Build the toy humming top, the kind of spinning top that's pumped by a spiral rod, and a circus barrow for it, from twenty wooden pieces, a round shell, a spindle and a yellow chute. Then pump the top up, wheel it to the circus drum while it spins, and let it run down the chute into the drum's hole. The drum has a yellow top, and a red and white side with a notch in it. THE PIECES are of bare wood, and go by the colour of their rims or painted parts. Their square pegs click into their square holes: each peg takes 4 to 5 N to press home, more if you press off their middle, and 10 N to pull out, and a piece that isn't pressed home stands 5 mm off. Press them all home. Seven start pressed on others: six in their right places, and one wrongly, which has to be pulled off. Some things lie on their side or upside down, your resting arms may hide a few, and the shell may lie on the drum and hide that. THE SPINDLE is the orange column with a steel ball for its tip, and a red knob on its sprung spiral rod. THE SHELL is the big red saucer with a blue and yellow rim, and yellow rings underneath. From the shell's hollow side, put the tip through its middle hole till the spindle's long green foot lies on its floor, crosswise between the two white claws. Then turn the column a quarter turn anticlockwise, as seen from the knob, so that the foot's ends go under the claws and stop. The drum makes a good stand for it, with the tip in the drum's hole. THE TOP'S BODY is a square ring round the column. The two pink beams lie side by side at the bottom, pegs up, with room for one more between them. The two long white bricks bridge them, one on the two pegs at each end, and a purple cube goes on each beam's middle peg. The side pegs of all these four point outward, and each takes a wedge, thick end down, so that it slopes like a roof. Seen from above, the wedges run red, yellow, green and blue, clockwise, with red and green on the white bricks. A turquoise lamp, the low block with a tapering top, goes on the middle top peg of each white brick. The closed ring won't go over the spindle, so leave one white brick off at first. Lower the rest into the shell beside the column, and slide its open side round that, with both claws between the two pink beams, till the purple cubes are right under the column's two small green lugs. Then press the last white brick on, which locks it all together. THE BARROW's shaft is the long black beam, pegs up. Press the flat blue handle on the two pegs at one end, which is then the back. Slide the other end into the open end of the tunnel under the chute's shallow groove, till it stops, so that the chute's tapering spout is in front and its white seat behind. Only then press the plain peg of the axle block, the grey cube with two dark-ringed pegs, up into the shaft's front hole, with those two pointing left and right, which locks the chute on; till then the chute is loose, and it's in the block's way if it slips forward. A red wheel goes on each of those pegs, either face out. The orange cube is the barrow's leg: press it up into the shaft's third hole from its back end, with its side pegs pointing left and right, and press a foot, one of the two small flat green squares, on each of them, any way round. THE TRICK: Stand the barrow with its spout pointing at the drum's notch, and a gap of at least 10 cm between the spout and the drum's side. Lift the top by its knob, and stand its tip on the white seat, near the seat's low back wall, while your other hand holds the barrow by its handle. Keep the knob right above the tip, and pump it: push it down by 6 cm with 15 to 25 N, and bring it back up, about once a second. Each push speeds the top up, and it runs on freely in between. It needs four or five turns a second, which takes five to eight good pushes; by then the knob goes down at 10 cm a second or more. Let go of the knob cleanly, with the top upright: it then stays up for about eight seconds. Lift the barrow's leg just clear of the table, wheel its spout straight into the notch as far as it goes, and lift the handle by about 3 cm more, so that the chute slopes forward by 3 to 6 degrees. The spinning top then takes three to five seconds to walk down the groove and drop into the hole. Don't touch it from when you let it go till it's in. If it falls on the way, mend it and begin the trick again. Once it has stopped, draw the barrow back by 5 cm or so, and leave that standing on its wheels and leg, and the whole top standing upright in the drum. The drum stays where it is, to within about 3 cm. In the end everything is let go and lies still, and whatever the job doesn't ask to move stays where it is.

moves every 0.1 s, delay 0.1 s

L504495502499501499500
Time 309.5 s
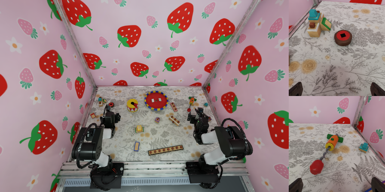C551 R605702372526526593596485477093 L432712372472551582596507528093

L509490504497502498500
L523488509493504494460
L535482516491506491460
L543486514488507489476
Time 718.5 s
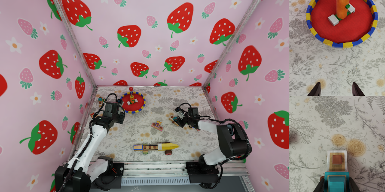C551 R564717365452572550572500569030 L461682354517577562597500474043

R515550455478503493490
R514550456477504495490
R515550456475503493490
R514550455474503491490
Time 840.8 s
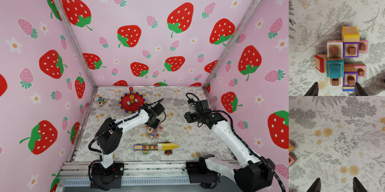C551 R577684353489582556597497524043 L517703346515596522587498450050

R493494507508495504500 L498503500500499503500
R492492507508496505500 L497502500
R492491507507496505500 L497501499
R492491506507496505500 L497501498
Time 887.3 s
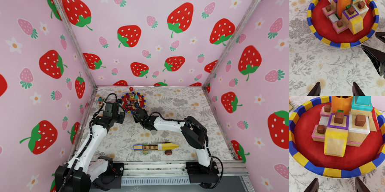C551 R487698371469556577591494541049 L461682354516577562597500474044

R496492502502500502500
R495495501
R495495501
R496496501
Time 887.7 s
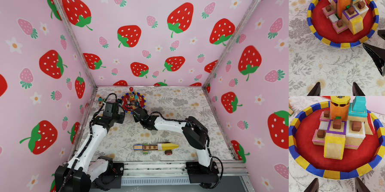C551 R487697371469555578591494541049 L461682354516577562597500474044

R497498501
hold
hold
hold
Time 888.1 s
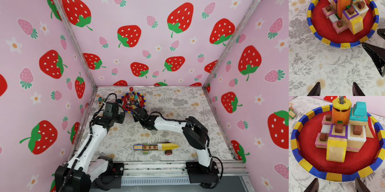C551 R486695372468553578591495541049 L461682354516577562597500474044

hold
R500502500
hold
R500502500
R500502500
R500502500
R500503500
R501503500
R501503500
R501503500 L494497512497498501500
R501503500 L488494524495496502500
R501503500 L481492535494493502500
R501503500 L478490538494493502500
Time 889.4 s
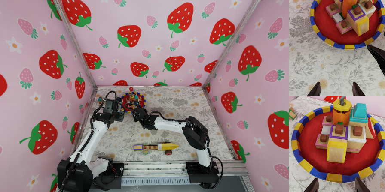C551 R486695372468553578591495541049 L458682358513580559598500478044

R500503500 L477492537494493502500
R500503500 L484495524495496502500
R500503500 L483499522495497502500
R501503500 L480502522494496502500
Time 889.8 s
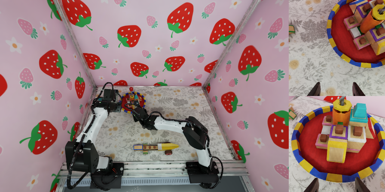C551 R486695372468553578591495541049 L451681370507583555599500487044

R500503500 L474503531493495502500
R500503500 L481502523495496502500
R500502499 L480505520494497501506
R500502500 L478507519494497501506
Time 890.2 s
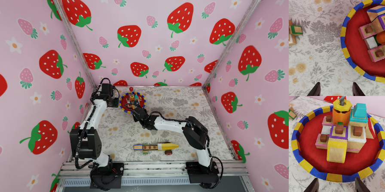C551 R486695372468553578591495541049 L445683379503587550600500493046

R500503500 L471509527493495501500
R500502500 L479509519494497501500
R500502499 L479512516494497501500
R500502499 L477513515494497501500
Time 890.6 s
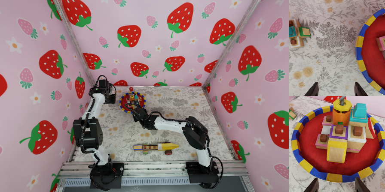C551 R486695372468553578591495541049 L437686387500589546600500499049

R500502500 L470515521493495501500
R500502500 L476513516494497500500
R501502500 L477516512494497500500
L476518510493497500500
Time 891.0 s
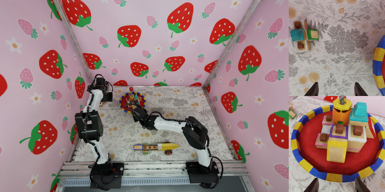C551 R486696372468553578591495541049 L428691393498592540600500505049

L470520515493496500500
L477517511494497500500
L477521507493497500500
L477522506493497499500
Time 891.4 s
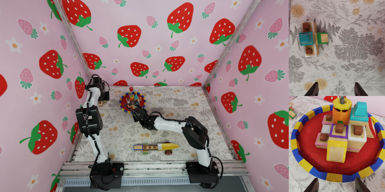C551 R486696372468553578591495541049 L420697398496593535599500510049

L471525510493497499500
L477522506494498499500
L481523502494498499500
L486520500495499499500
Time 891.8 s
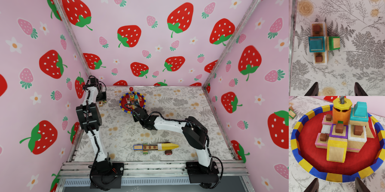C551 R486696372468553578591495541049 L412704402495595532599500515049

L486518503496499500500
L485518502495499500500
L486516501496499500500
L491511500496500500500
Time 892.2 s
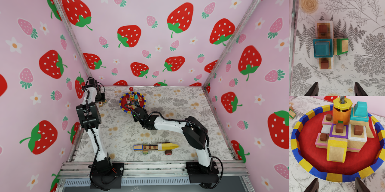C551 R486696372468554578591495541049 L408709403495596529599500517049

L494509498497500499500
L495508499
L496510499497500499500
L495512499497500500500
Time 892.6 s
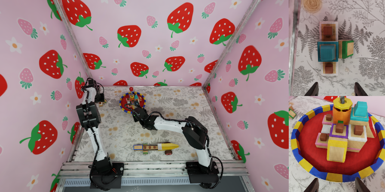C551 R486696372468554578591495541049 L406711403495596528598500518049

L495513500497500500500
L495512499
L495508500
L496505500
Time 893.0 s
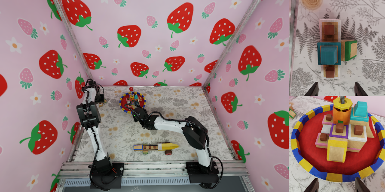C551 R486696372468554578591495541049 L405715403495597526598500519049

L497502501
L498502501
L498502501
L498502501
L498502501
L499502499
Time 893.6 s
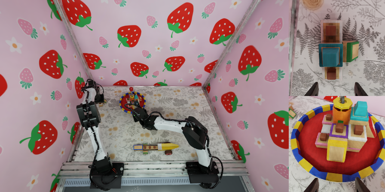C551 R486696372468554578591495541049 L404715404495596526598500519049

L500502499
L500501498
L501501498
hold
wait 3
